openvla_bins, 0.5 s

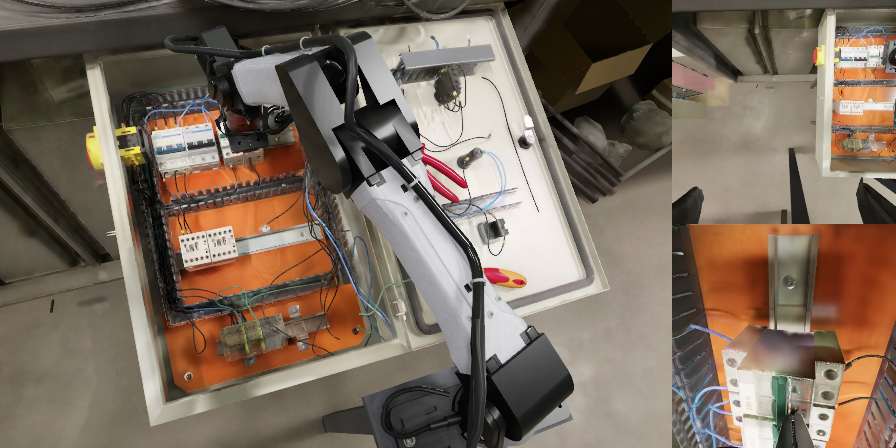R -168 -163 858, -18 10 98, 25 97 -6, 0. L -359 -45 217, -28 -7 96, 94 -20 26, 92. Camera 549, 15 -40 -91

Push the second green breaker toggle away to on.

126 118 126 128 128 127 0 128 128 128 128 128 128 255
